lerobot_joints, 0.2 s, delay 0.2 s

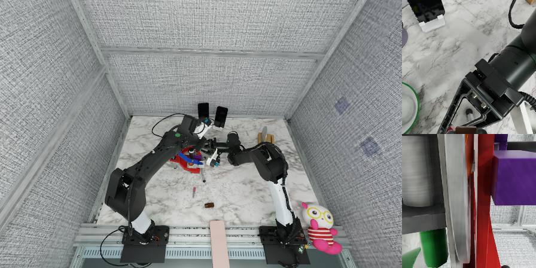R joints 28 136 74 64 -61 -90, 404 72 122, 2 100 0, -2 0 100, 28. L joints -28 95 80 -32 12 13, 387 54 210, 50 -50 -71, -72 -70 -1, 15. Camera -100 82 882, 62 -2 -79, 0 -100 2
{"right_j1.pos": 27.8, "right_j2.pos": 135.9, "right_j3.pos": 73.8, "right_j4.pos": 63.6, "right_j5.pos": -61.3, "right_j6.pos": -89.6, "right_grip.pos": 28, "left_j1.pos": -28.4, "left_j2.pos": 95.1, "left_j3.pos": 80.0, "left_j4.pos": -31.6, "left_j5.pos": 11.7, "left_j6.pos": 12.6, "left_grip.pos": 15}

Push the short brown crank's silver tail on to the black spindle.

{"right_j1.pos": 27.8, "right_j2.pos": 135.9, "right_j3.pos": 73.8, "right_j4.pos": 63.6, "right_j5.pos": -61.3, "right_j6.pos": -89.6, "right_grip.pos": 0, "left_j1.pos": -28.3, "left_j2.pos": 94.3, "left_j3.pos": 79.9, "left_j4.pos": -31.3, "left_j5.pos": 11.7, "left_j6.pos": 12.7, "left_grip.pos": 0}
